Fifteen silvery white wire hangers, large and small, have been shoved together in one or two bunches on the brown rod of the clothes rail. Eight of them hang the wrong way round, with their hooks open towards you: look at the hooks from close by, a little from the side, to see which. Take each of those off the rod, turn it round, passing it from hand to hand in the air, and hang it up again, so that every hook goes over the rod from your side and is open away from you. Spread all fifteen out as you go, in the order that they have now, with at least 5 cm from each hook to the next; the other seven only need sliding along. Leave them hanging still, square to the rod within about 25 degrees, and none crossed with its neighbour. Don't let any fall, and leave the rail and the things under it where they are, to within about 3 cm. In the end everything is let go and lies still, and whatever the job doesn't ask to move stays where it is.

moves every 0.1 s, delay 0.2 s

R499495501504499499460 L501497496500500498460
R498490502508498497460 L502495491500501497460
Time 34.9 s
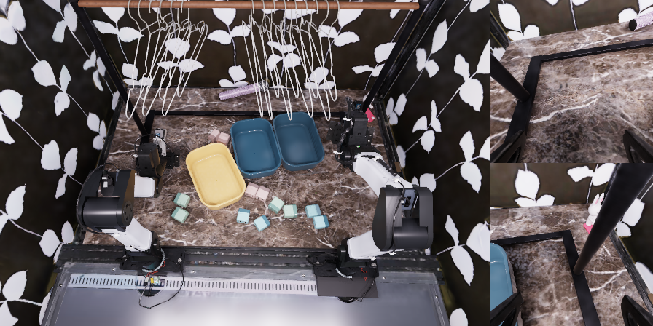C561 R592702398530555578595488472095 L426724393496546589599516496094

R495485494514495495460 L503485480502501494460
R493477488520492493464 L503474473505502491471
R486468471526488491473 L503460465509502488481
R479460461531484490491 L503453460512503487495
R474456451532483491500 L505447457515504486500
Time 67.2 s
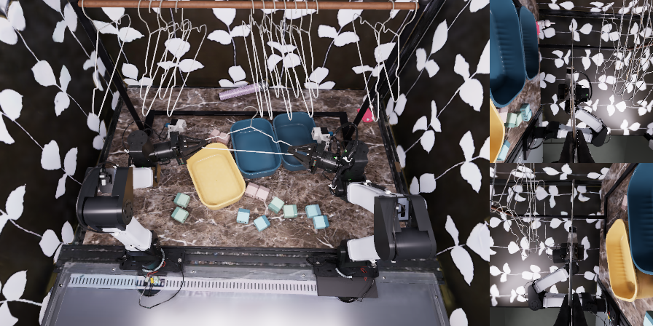C561 R535687367407501537501600500004 L470688373597498524498400503004

hold
hold
hold
hold
hold
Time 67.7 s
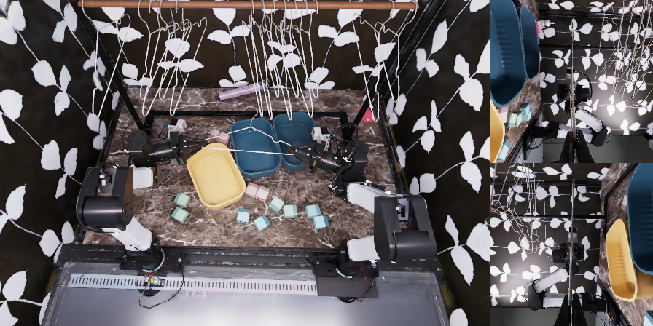C561 R535687367407501537501600500004 L470688373597498524498400503004

hold
hold
hold
hold
hold
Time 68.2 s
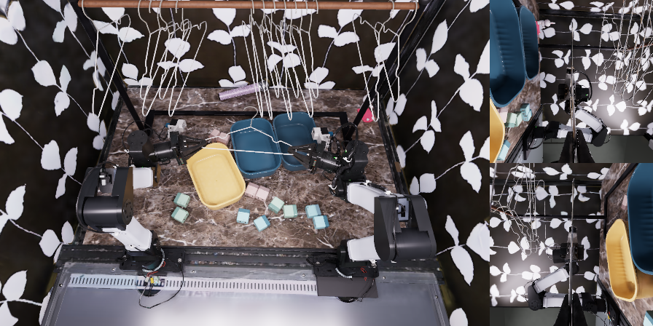C561 R535687367407501537501600500004 L470688373597498524498400503004

hold
hold
hold
hold
L500499499501501500517
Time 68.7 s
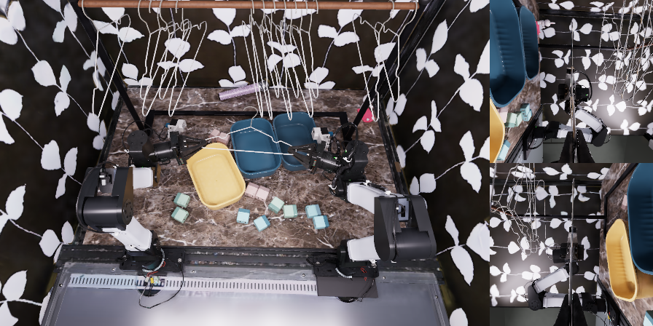C561 R535687367407501537501600500004 L470688373597498524498400503004

L500499498501501500517
R501500501501500499497 L495500496501501500513
R501495502505501499497 L489501494499501500500
R500495504511504497497 L475503492498498501500
R499494506517507495497 L465505491496495501500
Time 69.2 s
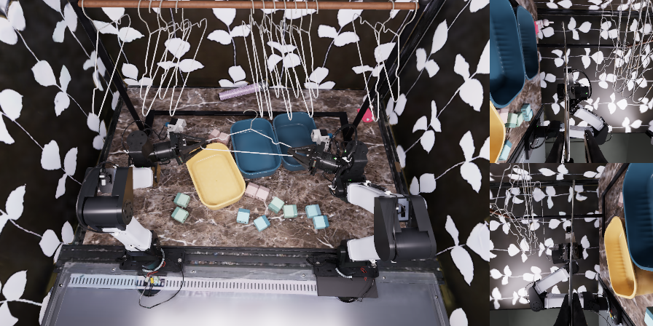C561 R535689367407502537501600495004 L469688372597498523498400500019

R494492506528513490497 L462502489499488501500
R489489506537517486497 L465500487501484502500
R483484503546521480497 L467495482507476505500
R480481503551525477497 L467491480512470509500
R478478501552527474497 L467486479517465513500
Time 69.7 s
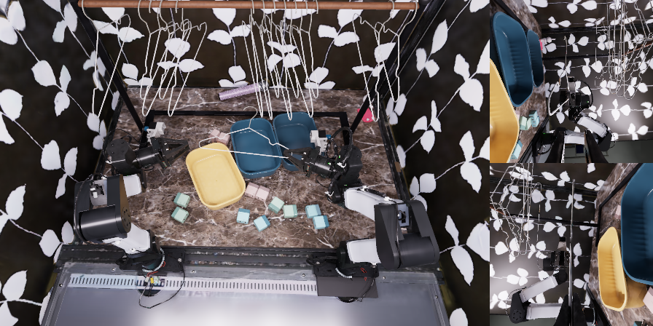C561 R531690366411504545511599513004 L455686369593499537502400493019

R479477501550528474497 L467486481519463515500
R482473504546529475497 L466484483521461519500
R485471506542529476497 L464483484522459521500
R488466508538530477497 L461477486523457526500
R489459509536531479497 L458473487523455530500
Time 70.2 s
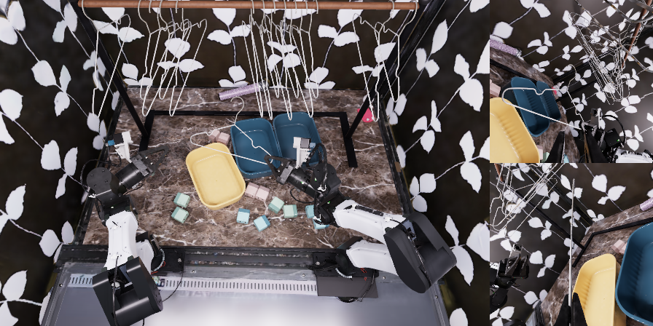C561 R516687359422502562545571554004 L444672357569493572534415459019

R488448512535533480497 L458469491520456531500
R487446513533536480497 L460461491520457534500
R484437514531539479497 L465461495517461533500
R481430513529541479497 L468464499514464531500
R479424514525540483497 L474470507510471526500
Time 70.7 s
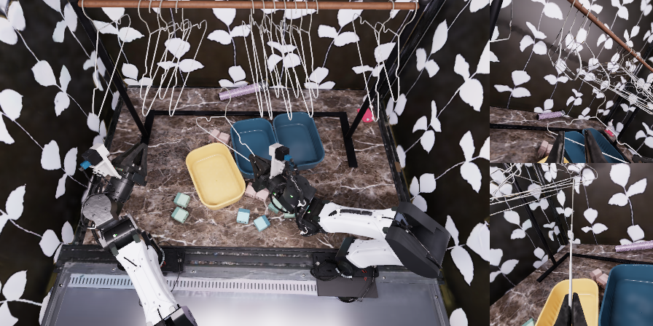C561 R504679357441498581577529557004 L433654350531478592585462462019

R478425513521538487497 L480472513507476523500
R481433514517534491497 L484481525502483516500
R482439513513529494497 L488487533500488511500
R482445513511524497497 L492494536498493506500
R481447512509521500497 L497496535497497502500
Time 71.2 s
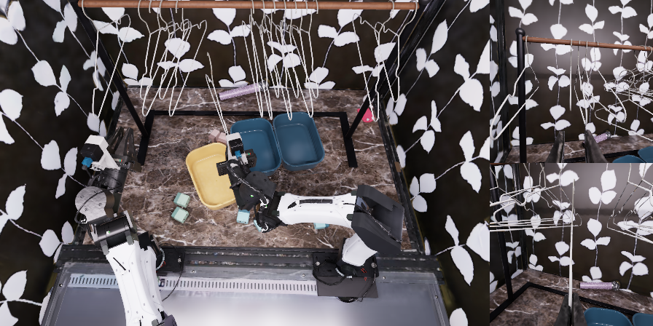C561 R488656360474483595597495526004 L429640353516470594599498483019

R480452511508517503497 L500496532498499500500
R480459510507513504497 L503494530499500498500
R485467508506509504497 L503494530499500498500
R487473506506507505497 L503493530499500498500
R491480504505504505497 L503493530499500498500
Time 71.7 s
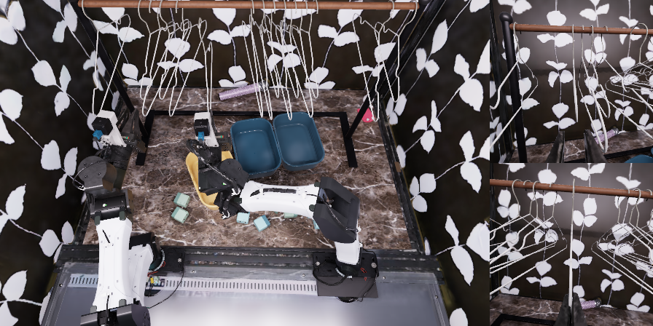C561 R477640366495474597600492503004 L429641368517476596599502483019

R493485503504502505497 L504493530499500498500
R497491502503501504497 L505495523498501498500
R499492501503501504497 L505496517
R499493501503500503497 L503497508
R499495501502500503497 L502494503
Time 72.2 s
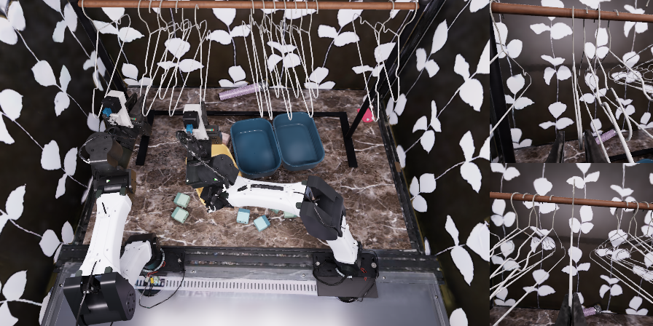C561 R474635368501472596600495498004 L431642380519481596598501481019

R499495501502500503497 L501494501
R499495501502500503497 L501495501
R499495501502500503497 L501495501
R499497500 L501496501499500497500
R499498500 L500497501499500497500
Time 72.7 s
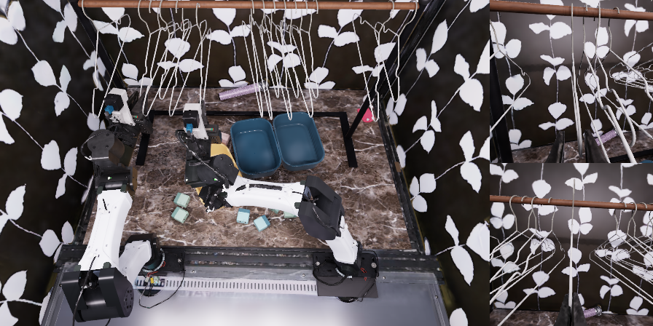C561 R474634368502471596600497497004 L432642382519480596598502481019

L500501501498500497500
L500505502497500498500
L500505502497501498500
L500504501
L500502500
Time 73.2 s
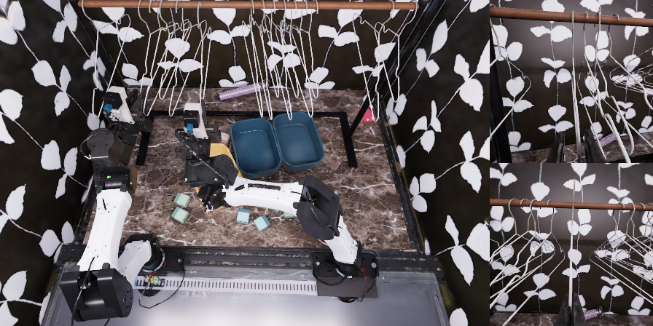C561 R474634368502470595600498497004 L432640382518479596598501482019

hold
hold
hold
hold
hold
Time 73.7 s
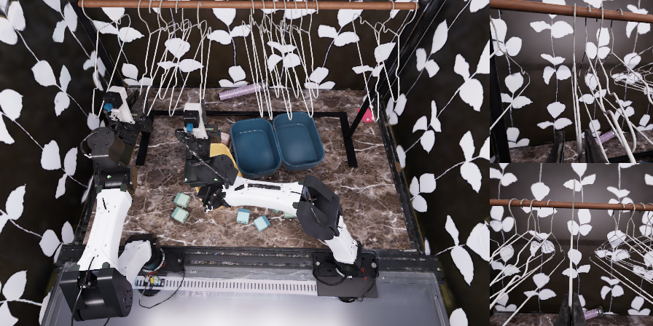C561 R474634368502470595600498497004 L432642382518481596598499481019

hold
hold
hold
R499499504 L501499499501499501481
R498498508500499499497 L501499500501497501481
R498497513 L501500500500498501494
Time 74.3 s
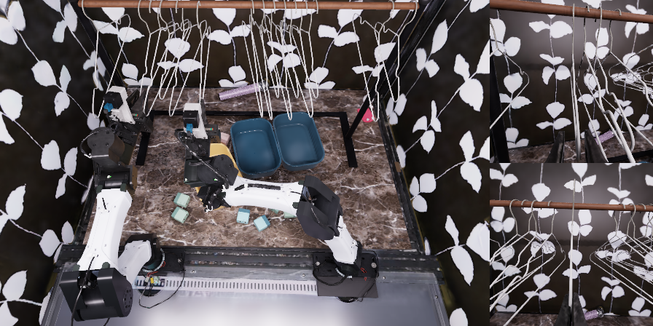C561 R474634368502470595600498497004 L433641382519481596598499481013

R499497518 L501501500
R502498522500498501497 L499498500
R503499522 L498494500
R503503520501498502497 L492492499500496501497
R503504517 L485492498500494501497
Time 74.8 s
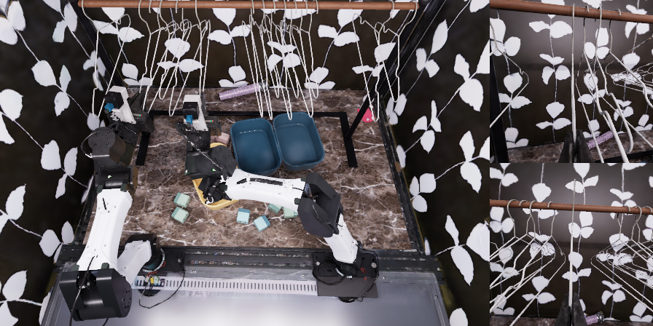C561 R474632373501469595600496498004 L433641382518481596598499481004

R504506515501499502497 L475494497501490501497
R503511514 L466496496501487501497
R502515511 L465496496501487501497
R501518509 L468495496501488501497
R500520506 L477496497501491501497
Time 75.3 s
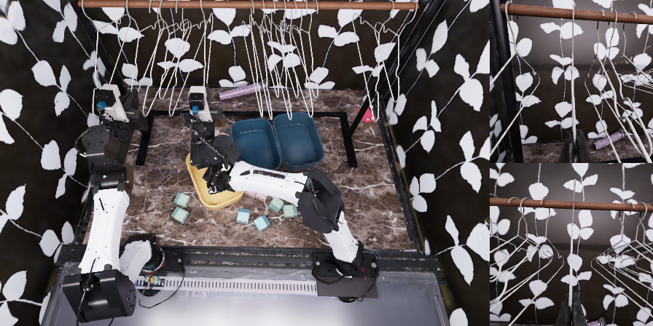C561 R476633380501467594600498498004 L426640382511482598599498489004

R500519504 L484496497502493501497
R501517502 L490500498501495501497
R502515501 L493504498500496501497
R503514501 L494504498500497501498
R502514501 L495504499500497501497
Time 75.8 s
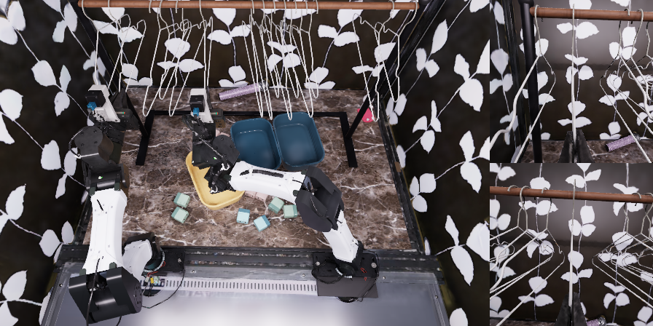C561 R475637381499468595600496499004 L420640381503483598600498496004

R502512501 L495505499
R502510501 L495505499
R503508501 L495505499
R503507501 L495505499
R503508501 L496505500
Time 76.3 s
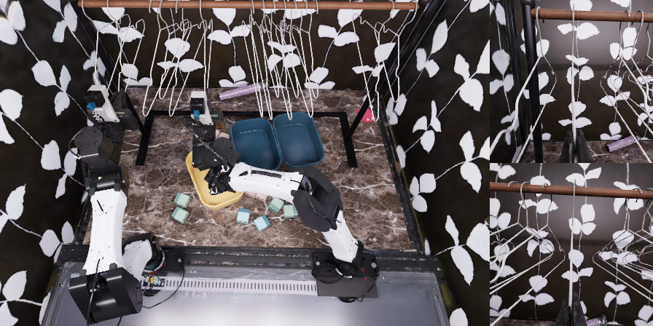C561 R475639381500467595600496499004 L420640381503482598600498497004

R503508501 L497504500
R503506501 L498502500
R503503501
R503500500
R502500500
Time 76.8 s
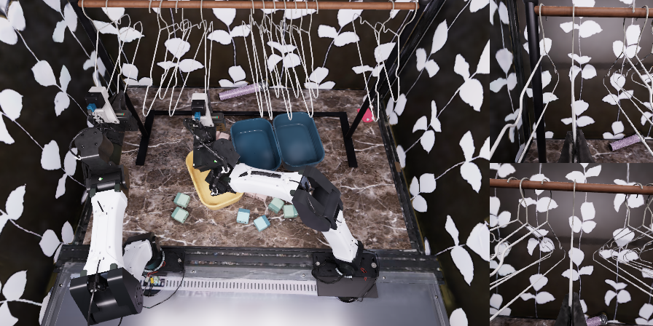C561 R475640382499468595600497499004 L419641381501483599600499499004

hold
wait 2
R502500500500501499517 L500500501500500500523
R502500500500501499517 L500500501500500500523
R503500494499501500513 L501502496499501500517
R503500489 L502504492
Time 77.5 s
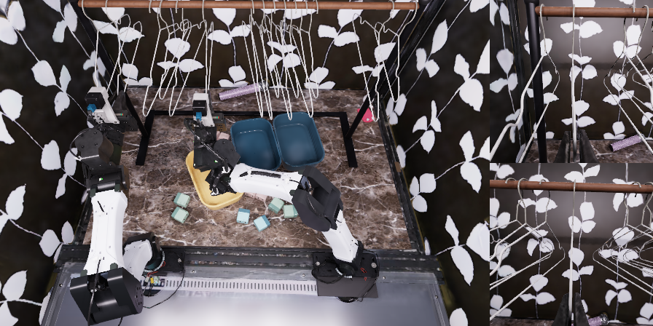C561 R476641382500467595600498500012 L418641381501482598600499499017

R505499475497501499500 L503506480499501499500
R507495461497500500500 L505508470498502498500
R506489444497497501500 L506509460499502498500
R508481436497495503500 L506509456499502498500
R515479441498493505500 L506510461499501497500
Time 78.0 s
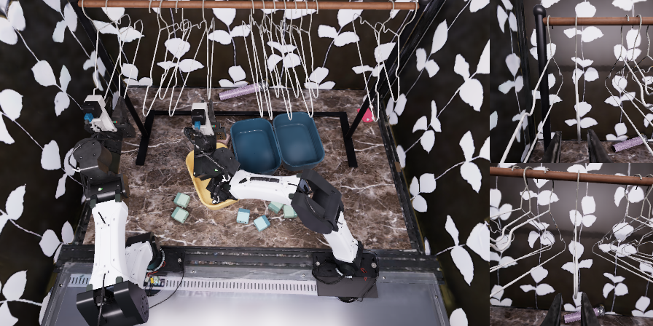C561 R475646375498471596600494500019 L418640373498479598600500502026

R521480449498492505500 L505510469498501497500
R529484463498492504500 L504512482497502497500
R533486472499493504500 L501514490495502496500
R544488484499493503500 L502513498495503496500
R550489490500493502500 L503510501496503497500
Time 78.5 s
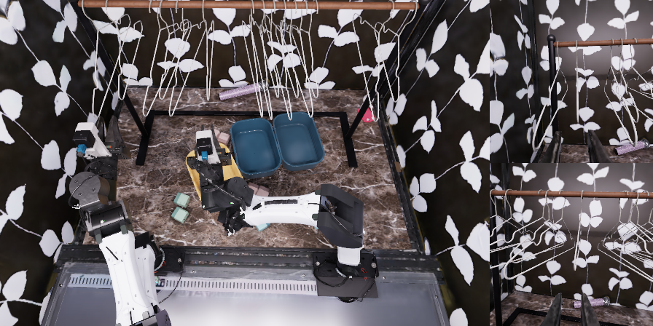C561 R479642354487473596599496512019 L418637356495471595600502506026

R554490501501494501500 L504509503496503497500
R555488509503495501500 L503509503496503497500
R547491515503497500500 L503508502496503497500
R537495514502498498500 L503508502496503497500
R522496508502498498500 L504508502496503497500
